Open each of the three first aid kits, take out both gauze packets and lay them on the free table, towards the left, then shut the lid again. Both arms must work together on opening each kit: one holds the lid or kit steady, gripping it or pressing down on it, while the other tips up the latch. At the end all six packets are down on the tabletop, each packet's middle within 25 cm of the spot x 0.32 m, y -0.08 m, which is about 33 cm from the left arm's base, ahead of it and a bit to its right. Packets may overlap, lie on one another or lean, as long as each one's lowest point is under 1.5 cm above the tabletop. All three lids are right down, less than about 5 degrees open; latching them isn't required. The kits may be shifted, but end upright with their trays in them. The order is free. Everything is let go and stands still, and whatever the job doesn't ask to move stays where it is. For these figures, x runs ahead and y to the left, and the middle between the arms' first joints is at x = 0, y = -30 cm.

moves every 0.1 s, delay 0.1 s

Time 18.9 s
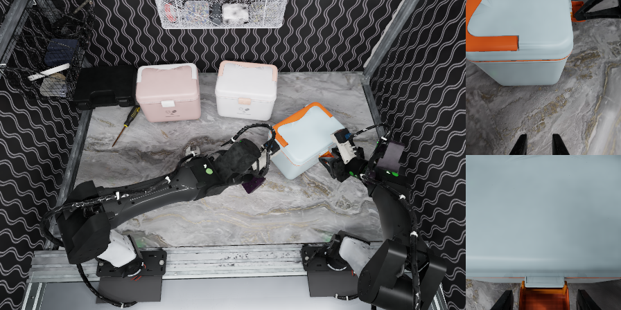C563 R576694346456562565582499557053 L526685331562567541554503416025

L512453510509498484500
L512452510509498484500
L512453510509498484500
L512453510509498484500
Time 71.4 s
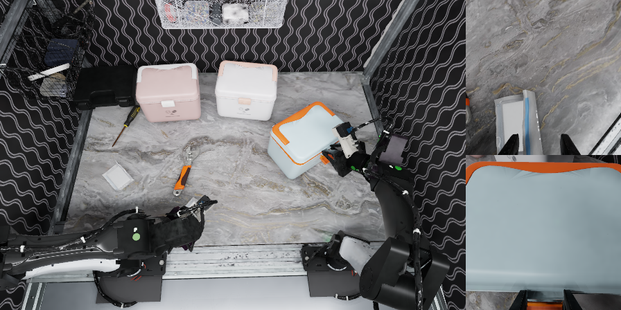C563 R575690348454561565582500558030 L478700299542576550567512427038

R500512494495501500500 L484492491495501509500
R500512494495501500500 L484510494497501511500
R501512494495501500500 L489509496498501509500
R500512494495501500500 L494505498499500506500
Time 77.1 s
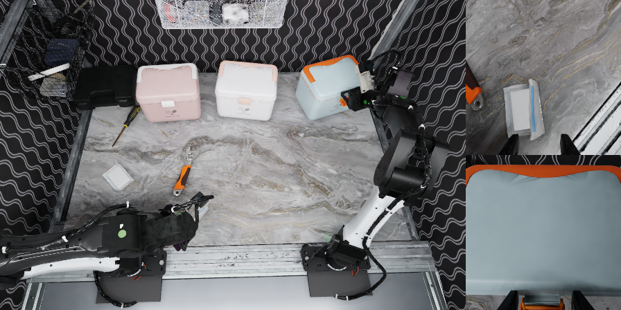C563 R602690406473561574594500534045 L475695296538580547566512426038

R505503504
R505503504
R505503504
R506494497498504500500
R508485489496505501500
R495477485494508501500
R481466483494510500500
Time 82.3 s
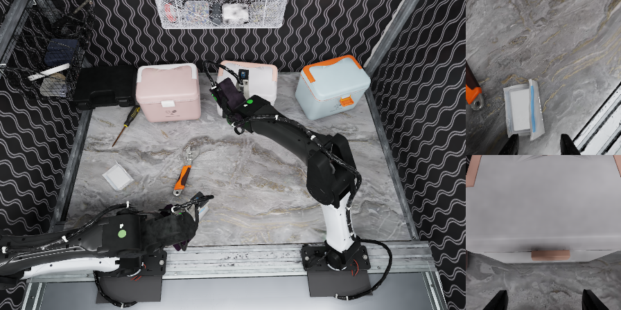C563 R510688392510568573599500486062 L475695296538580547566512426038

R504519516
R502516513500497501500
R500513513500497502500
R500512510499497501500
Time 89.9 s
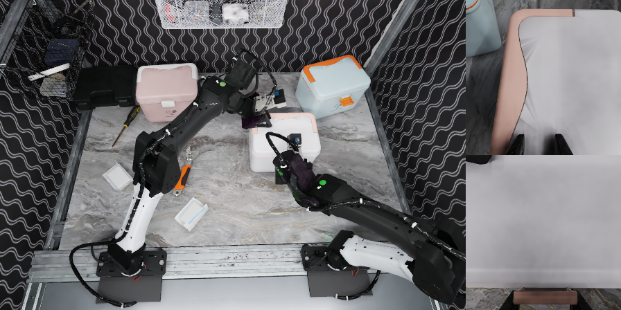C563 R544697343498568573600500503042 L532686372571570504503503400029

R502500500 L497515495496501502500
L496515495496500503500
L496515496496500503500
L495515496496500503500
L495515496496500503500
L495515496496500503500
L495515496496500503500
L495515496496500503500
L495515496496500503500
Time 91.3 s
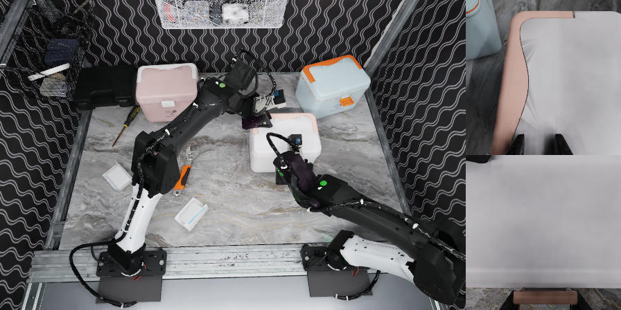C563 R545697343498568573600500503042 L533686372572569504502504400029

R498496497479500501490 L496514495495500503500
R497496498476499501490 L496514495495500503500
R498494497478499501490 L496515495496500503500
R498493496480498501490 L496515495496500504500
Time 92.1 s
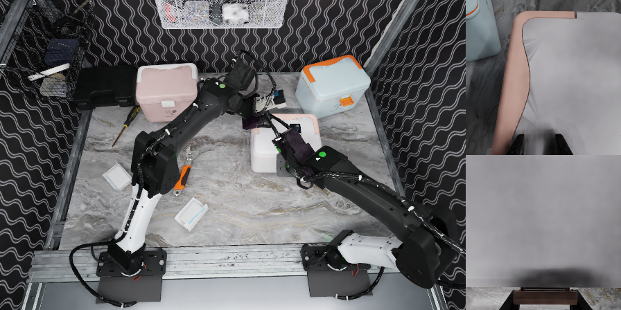C563 R545696340499588547600501501042 L533686372573568504502504400029

R498492500515498500490 L496514496496500504500
R499493500521499500490 L496514496496500504500
R499494501523499500490 L495514496496500504500
R498495502524500500490 L495514496496500504500
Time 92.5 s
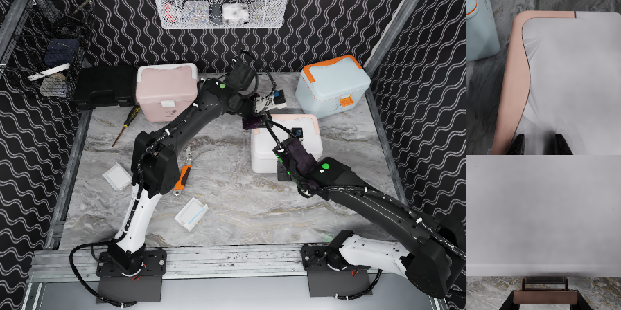C563 R545695339499580560600501501042 L533686371573568503502503400029

R497496503524500500490 L495513497496500504500
R497496503524500500490 L496513498496500504500
R497497503524500500490 L496513498497500504500
R497497503524500500490 L496513498497500503500
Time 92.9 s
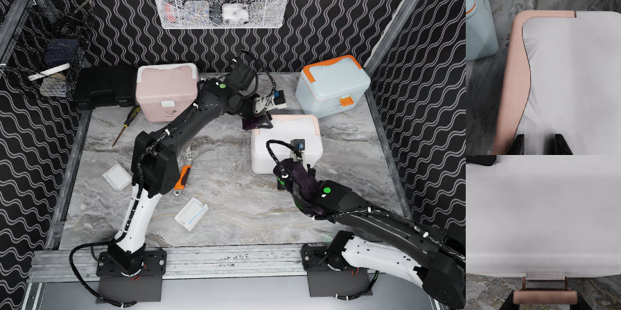C563 R545695338499563578600500501042 L533686371573568503501503400029

R497497503524499500490 L496513499497500503500
R497497503524499500490 L496513499497500503500
R497496503517499500490 L496514498497500504500
R497495503510499501490 L496513499497500504500
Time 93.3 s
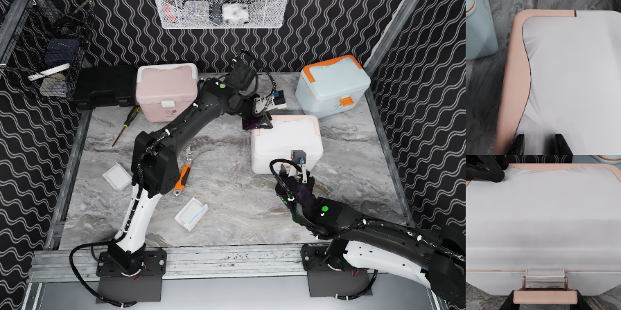C563 R546696338498543590600500502042 L533686371573568503501502400029

R496494504505499501516 L496513499497499503500
R496494503504500500516 L497513499497500503500
R496494503503499500512 L496513499497500503500
R495497502 L496514499497499504500
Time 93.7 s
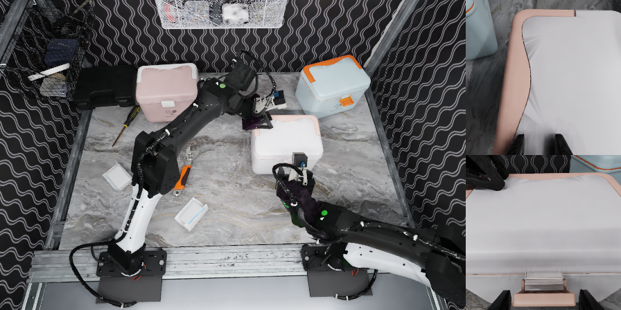C563 R546695339499538593600501500057 L533686371573568502501502400029

R494498502501497499500 L496513499497499503500
R494499502501497498500 L496513499497499503500
R495488500494497498500 L496513498497500503500
R495477498488497498500 L496514498497500504500
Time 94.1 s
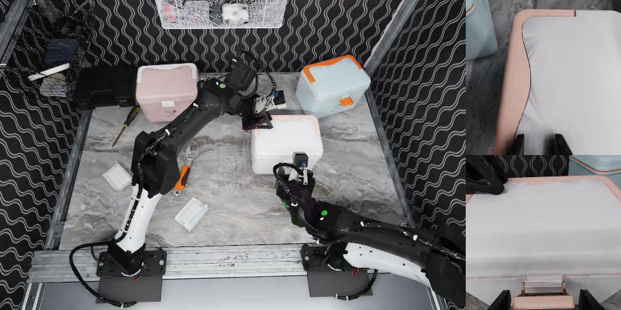C563 R546694339499537593600502500057 L533686371573568502501502400029

R494468499482497499492 L496514498497500504500
R495469500479496499492 L496514499497500504500
R498489500477495495484 L496513499497500503500
R498505501476493493488 L497513499497500503500
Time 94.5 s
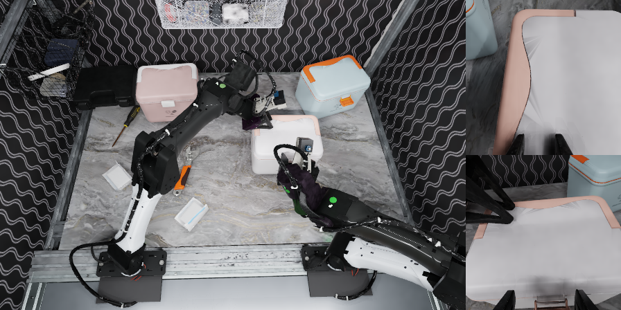C563 R545681341499546589600507497047 L533686371573568502501502400029

R496520501481492493487 L497513499497500503500
R494525502487492496493 L496513499497500503500
R491526500492492497500 L496513500498499503500
R491527500495493498500 L496513500498499503500
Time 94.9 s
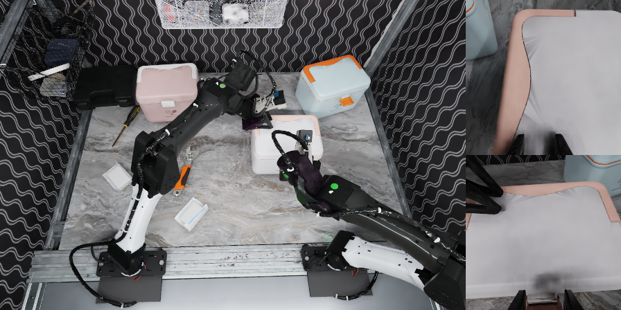C563 R547684342501559580600503496032 L533686371573568502501502400029

R490525498497493498500 L496514499497499504500
R489521498499493499500 L496514498497500504500
R489518497500494500500 L496514498497500504500
R489518495500494500500 L496513499497500503500
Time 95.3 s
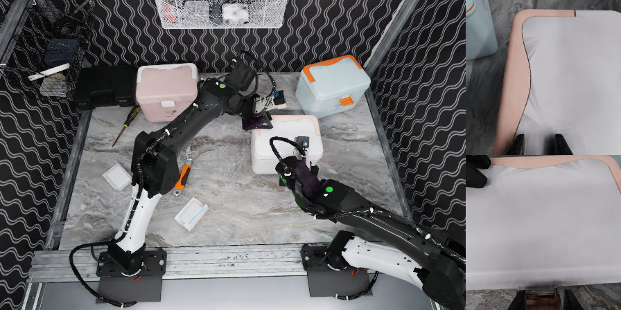C563 R547693340502562579600501497032 L533686371573568502501502400029

R489511497500495500500 L493499498498500502500
R491505499500495500500 L489486498498500501500
R491496503501496500512 L485475497499500499500
R491492504501496500512 L483463498
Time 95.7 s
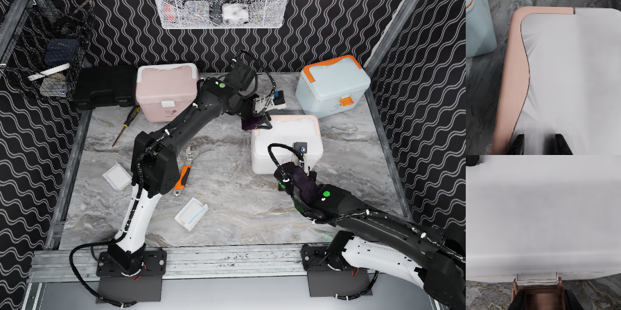C563 R547696339501562578600501498035 L532686370572570502502501400029

R491492505501496500517 L475461493502501493500
R491491506500495500510 L469458487503502490500
R490491506500495500505 L461464479503502487500
R489491505500495500500 L462465480505503484500
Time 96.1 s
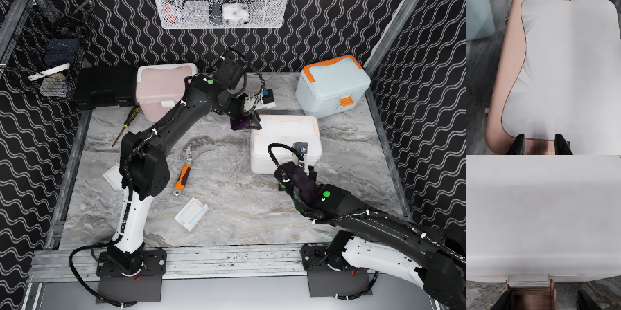C563 R547696339501562578600501498053 L521683367570571501505496400029

R489492505500494500500 L463469480506504483495
R490494504500494499500 L465470482507505482495
R490494504500494499500 L472471484507505483500
R490494504500494499500 L478472486507505484500
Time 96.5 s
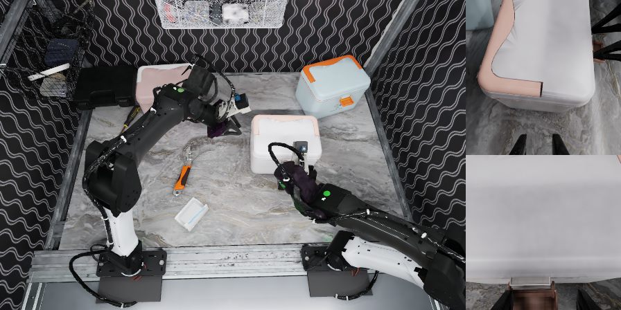C563 R547695339501562579600502498053 L506680360576565502506496400025

R490494504500495499500 L487474489507505486500
R490494504500495499500 L491476490506505488500
R490494504500495499500 L495478492505505489500
R490494504500495499500 L496479493504505490500
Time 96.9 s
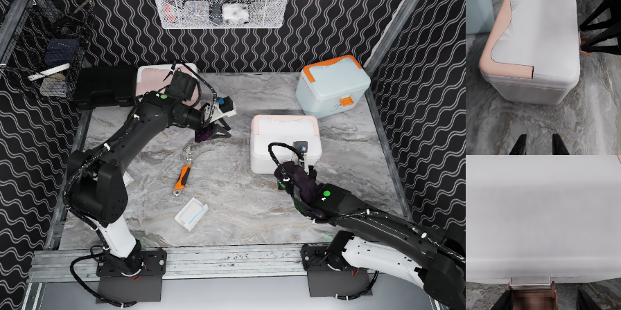C563 R547695339501562579600501498053 L500678357580560503505497400025

R490494504500495499500 L499480495504504491500
R492495503500495500500 L501480496504504492500
R493496503499495500500 L503481496504504493500
R492496503499495500500 L503481496504503493500
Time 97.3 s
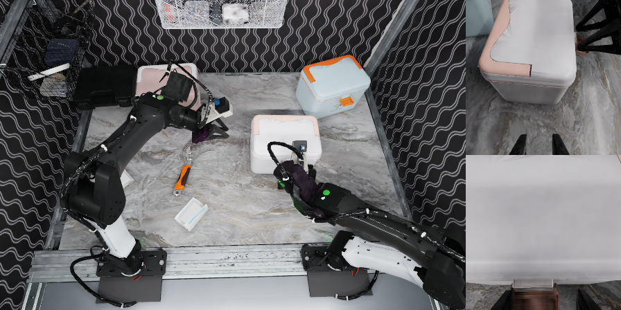C563 R546695340501562579600501498053 L498678356581558502504498400025

R492496502500495500500 L503481497504503493500
R492496502500496500500 L503481496504503493500
R493496502500496500500 L503481497503503493500
R493496503500496500500 L503481497503503494500
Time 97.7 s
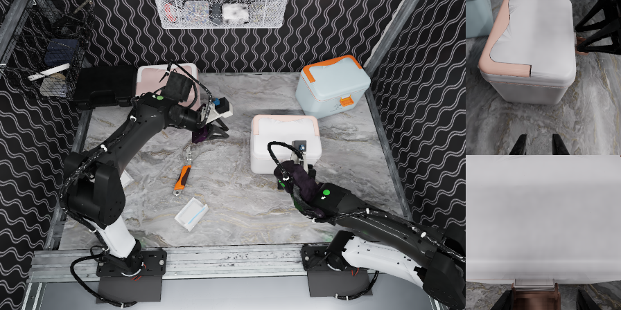C563 R546695340500562578600501499053 L498678356581558502504498400025

R493496503500496500500 L503481497503503494500
R493496502500496500500 L503481497503503494500
R493496502500496500500 L503481497503503494500
R493496502500496500500 L503481497503503494500
R493496502500496500500 L502482498503502494500
R493496502500496500500 L502484499503501495500
R493496502500496500500 L501489500503501497500
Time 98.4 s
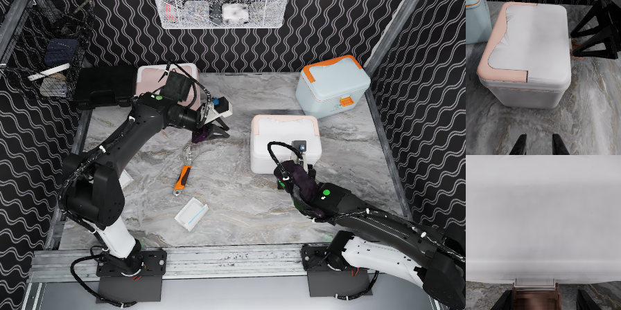C563 R546695340500562578600501499053 L499675355583555501502499400025

R494497502 L501494502
R496498502 L501496502
R497499501 L501496503
R498499502 L501496503
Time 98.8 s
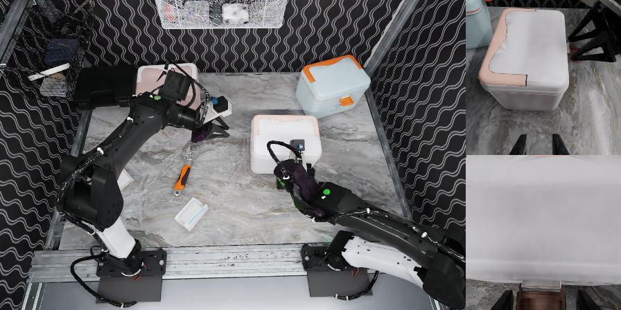C563 R545694340498562578600501502053 L499674355584554501501500400025

R498499502 L501496503
R498499502 L501497502
R498499502 L501497502
R498499502 L500498502
R499499502 L500497502
R499498502 L500497502
R498498501500503501494 L501498502
R498497501500505501494 L500498502
R499498504500505500500 L500498502
R503500505500505499500 L500498502
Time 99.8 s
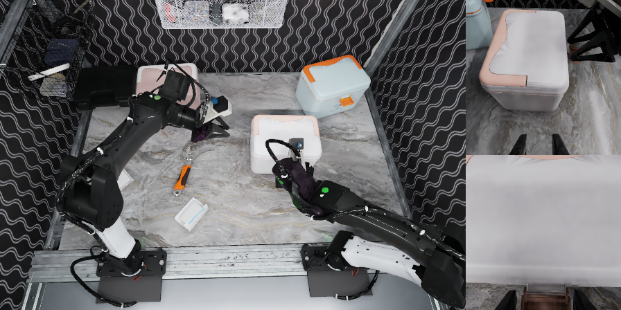C563 R544694341498563578600502501048 L499674355584554501501500400025

R505501505500504499500 L500498502
R505500505501503499500 L501498502
R504499505 L501498502
R503499504 L501498502
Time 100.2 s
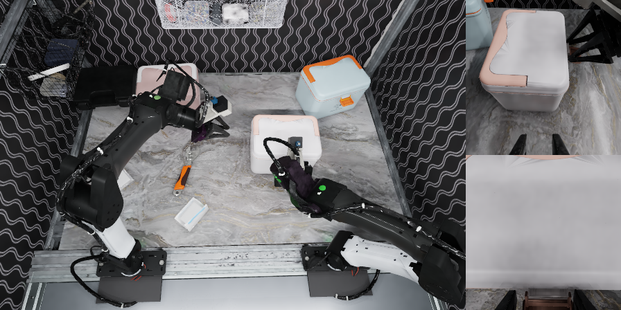C563 R544694341500563578600501500048 L499674355584554501501501400025

R502499503 L501498502
R502499503 L500498502
R502499503 L501498502
R502499502 L501499502
R502499503 L501499501
R502499503
R502499502
R502499502
R502499503
R502499503
R502499502
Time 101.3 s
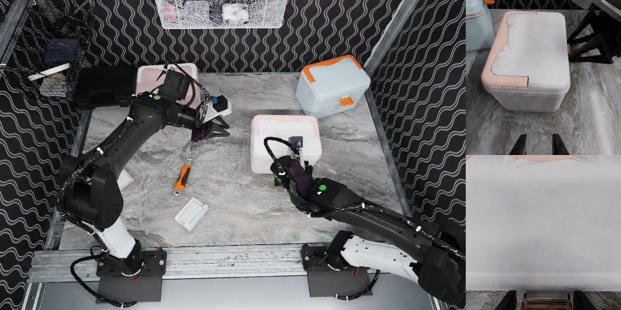C563 R544694342500563578600501499048 L499673355584554502501501400025

R502499502
R502499503
R502499503
R502499502
R502499502
R502499502
R502499503
R502499503
R502499502
R502499502
R502499502
R502499502
R501499501501501500500
R500500500500500500500
R500500500500500500495
R500500500500500500495
R500500500500500500494
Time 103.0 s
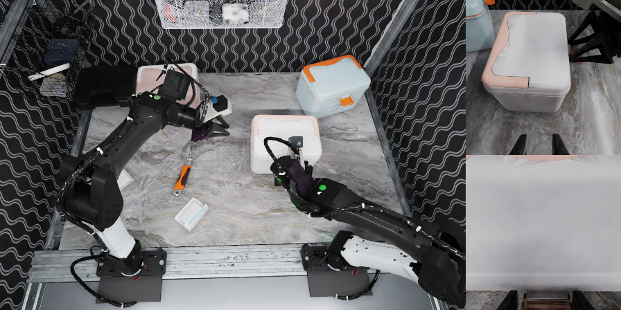C563 R544694342500563578600501499044 L499673355585553502501502400025

R500500500500500500494
R500500500500500500494
R500500500500500500494
R500500500500500500494
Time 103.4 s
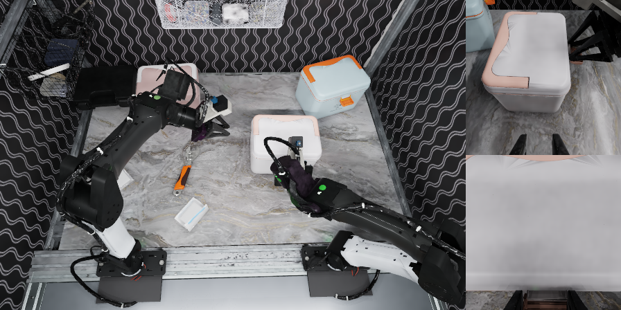C563 R544694342500563578600501499036 L499673355585553502501502400025

R500500500500500500494
R500500500500500500494
R500500500500500500494
R500501500500500500495
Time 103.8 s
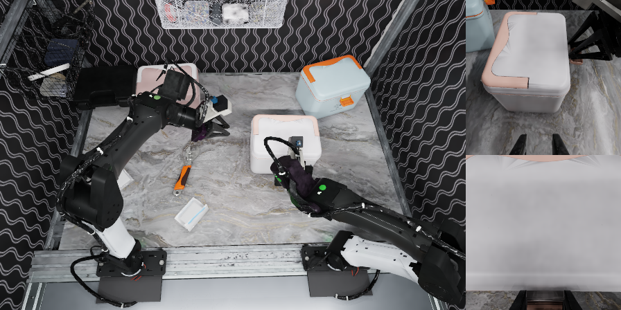C563 R544694342500563578600501499030 L499673355585553502501502400025

R500500500500500500495
R500500500500500500507
R500500500
hold
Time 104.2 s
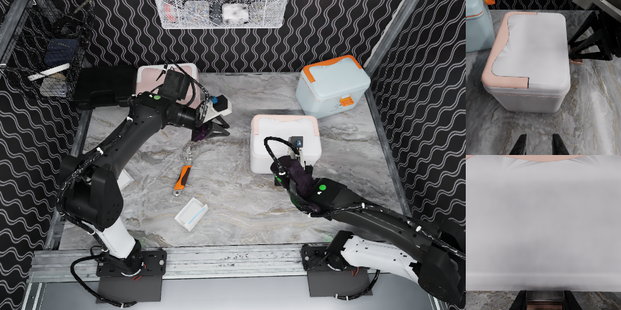C563 R544694342500563578600501499030 L499673355585553502501502400025

hold
R500496500498501499500
R500491500497501499500
R500481501497501499500
R501473502497501499500
